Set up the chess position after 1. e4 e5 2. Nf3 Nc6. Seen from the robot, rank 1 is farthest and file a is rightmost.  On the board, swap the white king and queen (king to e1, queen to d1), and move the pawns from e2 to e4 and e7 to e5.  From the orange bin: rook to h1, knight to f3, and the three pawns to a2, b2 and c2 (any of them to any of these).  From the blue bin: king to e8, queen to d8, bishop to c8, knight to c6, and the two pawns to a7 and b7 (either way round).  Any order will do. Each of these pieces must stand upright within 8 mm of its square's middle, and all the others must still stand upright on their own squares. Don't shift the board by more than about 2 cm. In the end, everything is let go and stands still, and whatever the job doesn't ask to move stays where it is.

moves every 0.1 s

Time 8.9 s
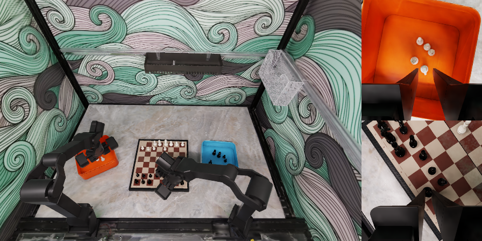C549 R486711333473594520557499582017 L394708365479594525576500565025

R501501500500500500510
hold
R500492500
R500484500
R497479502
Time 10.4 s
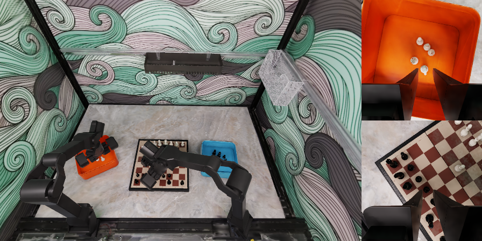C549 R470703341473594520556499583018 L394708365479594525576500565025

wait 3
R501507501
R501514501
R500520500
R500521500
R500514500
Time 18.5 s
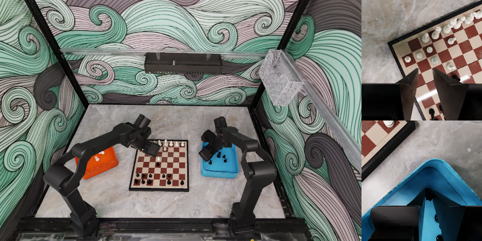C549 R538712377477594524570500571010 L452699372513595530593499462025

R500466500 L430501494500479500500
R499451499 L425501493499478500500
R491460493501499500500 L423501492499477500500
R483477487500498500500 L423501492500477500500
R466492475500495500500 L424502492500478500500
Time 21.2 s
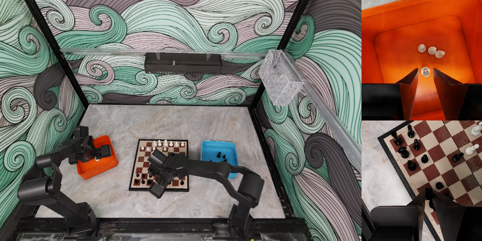C549 R478708333471594517550499587010 L387713366492595531596499527025

R501509500 L500503499499500500481
R501505500 L500502499499500500481
R500502499500499500514 L500500501500500500494
R500501499500500500514
R501501499500500499510 L501493500
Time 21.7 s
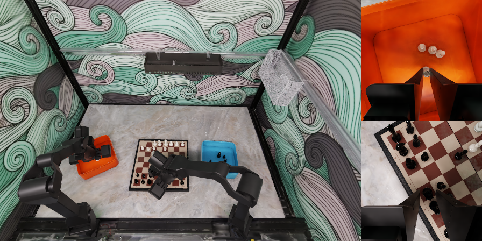C549 R478710333471594518550499587024 L387714366492595531596499527008

L501485500
R500492500 L511465504501503500500
R501484500 L522450508500507500500
R501473500500500500507 L543459517500513500500
R501468499500500500507 L558476522500517500500
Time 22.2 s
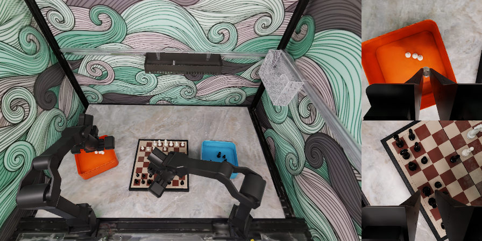C549 R478702333471594517550499587026 L399697371496595532599499515008

R508478503500503500500 L570492526501520500500
R516492507500506500500 L573499527500521500500
R534501515499512500500 L573508528500521500500
R546501521499517500500 L573511528500521500500
R558502525500521500500 L562513524500518500500
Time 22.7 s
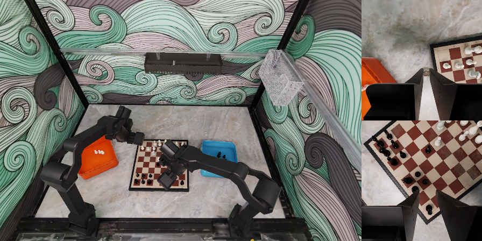C549 R493699340475594522565500576028 L435699385507595531598499479008

R563502527500523500500 L553512521500515500500
R566501528500524499500 L531508513500509500500
R565500528500524499500 L517504507500505500500
R564501527500523500500 L505502502
R563501527500522500500 L502501501
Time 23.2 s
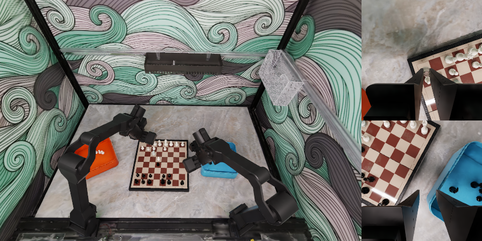C549 R525699354486594531590499543028 L448703390511595530595499468008

R552504522500518500500
R541508518500515500500
R524513510500509500500
R513515505499504500500
R504509501
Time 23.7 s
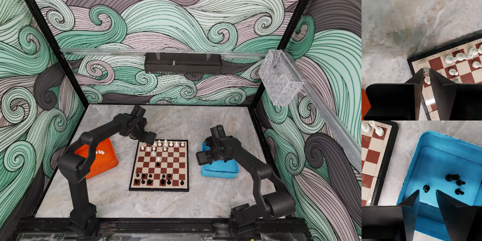C549 R540703360492594533596499526028 L448703390511595530595499468008

R501503500
hold
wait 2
R500506500 L500506500
R500513500 L499513500
R500520501 L500519500
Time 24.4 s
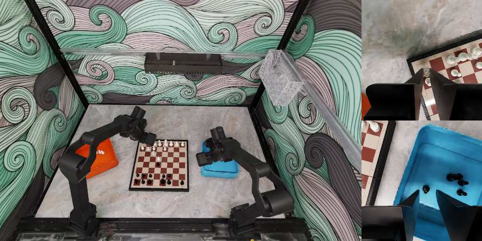C549 R540707360492594532596499526028 L447706390511595530595499468008

R500523501 L500520500
R500522500 L500515500
R500518500 L500509499
R500510500 L500503499500500500513
R500506500 L499502499500500500513
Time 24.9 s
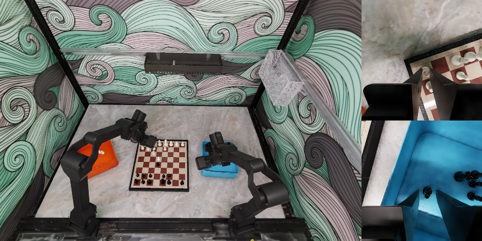C549 R540715360492594532596499526028 L447711390511595530595499468017

R499502500501500500479 L499502499500500500509
R500502499500500500479
R500500500500501500492 L500493499
L500484499
R500492501 L497469499500498500500
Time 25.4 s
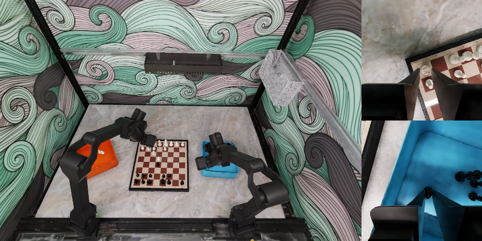C549 R540715360492594533596499526010 L447707389511595530595499468020

R501486500 L495461498500495500500
R497464499 L482472495499484500500
R493447498 L470488493498474500500
R474451494 L459500490497465499500
R458466489 L454501489498461499500
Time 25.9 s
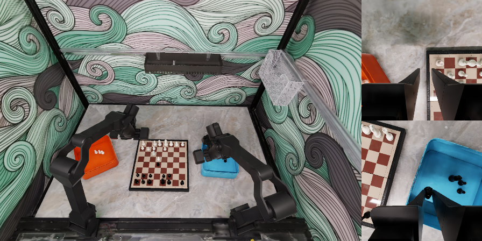C549 R533697359492594533596499527010 L434698386499595530600499506020

R440485485 L452501487498459499500
R431496484500500501500 L451501487497458499500
R425509483 L452501487497458498500
R426514484 L452501488498458498500
R436518485 L452503488499459497500
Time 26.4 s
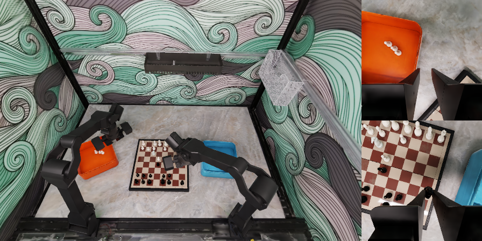C549 R499699350492594533596499527010 L409698379481596518571500571020

R445520488500501501500 L452506488499459497500
R467514494 L458520489499463498500
R483508496 L463532491499468498500
R495502499 L477529494499480498500
L488519497500490499500
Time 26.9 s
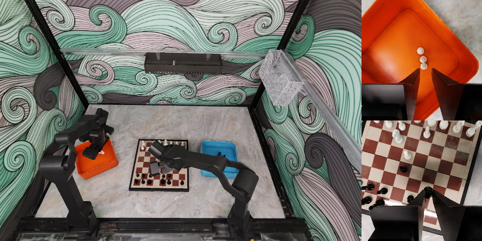C549 R487704347492594533596499527010 L391708374477597506526500597020

L497508499
L498503499
hold
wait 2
R500507501 L500504500
R500514501 L501510500
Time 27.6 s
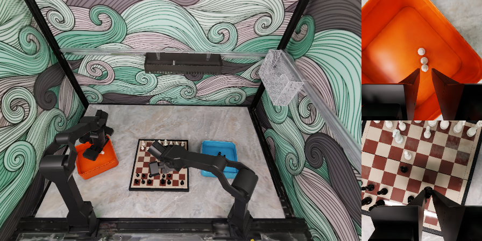C549 R487706348492594533596499526010 L390710373477597506525500597020

R500519501 L500513500
R501520500 L500515499
R500514499 L500510499
R500508499 L500506499
R500503499499499500516 L500502500499499500480
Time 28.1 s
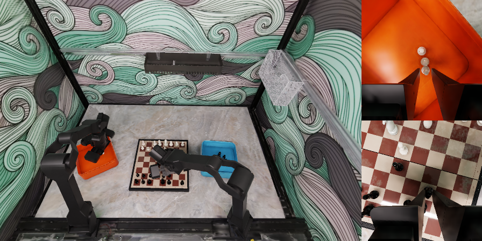C549 R487712348492594533597499526012 L390715373477597506525500597013

R500501500500499500516 L499502500499499500480
R500501500500500500511 L500501500500500500493
L500501499500500500495
R501493500 L501494500500500500495
R499483500 L501486499500501500495
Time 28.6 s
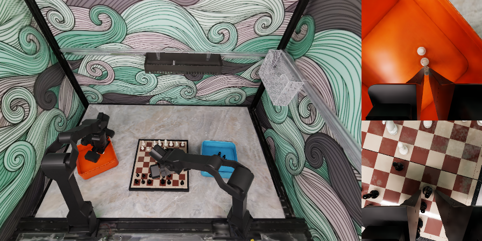C549 R487711348492594533596499526023 L391714373477597505524501597006

R501472500 L512464500500508500495
R501464500 L522447501500515501495
R509476502 L542452503501528501495
R518490506500501500500 L555467503501536501495
R537500513500503500500 L563485504501541500495
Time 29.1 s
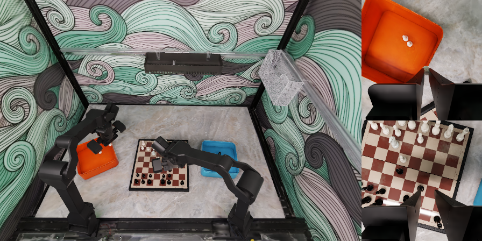C549 R492700350492594533597499525023 L409695376480597515561500579006

R550501517500504500500 L564494504500542500495
R562502521500505499500 L564500504500543501495
R566501522500505499500 L564501505501543501495
R568501523500505499500 L565502504501543501495
R568500523500505500500 L564503504501543501495
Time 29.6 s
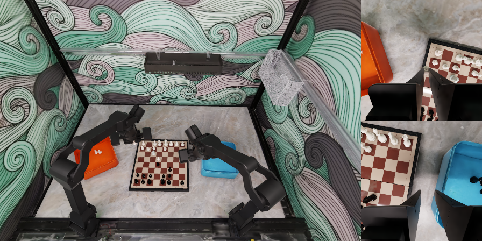C549 R523700361496594533599498516023 L442695379496597524599500516006

R567500523500505500500 L564504503501543501495
R567500523500505500500 L565504504501543501495
R556502519501504500500 L564504503501543501495
R545503516 L564503503501543501495
R526508509500501499500 L557502503501538501495
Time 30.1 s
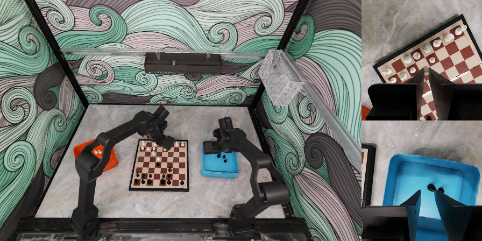C549 R551701370497594534600499510023 L475698381513597520583500445006

R513511505 L551501502501533501495
R503508502 L532501501500521500495
R502504500 L516501501500512500495
L505499501500504500495
hold
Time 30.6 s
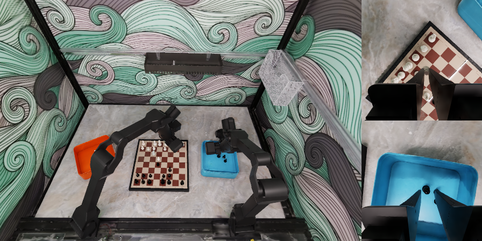C549 R553704371498594533600499509023 L487698381518597515566500424006

hold
hold
hold
L501508500
L501515500
R500507500 L501523500
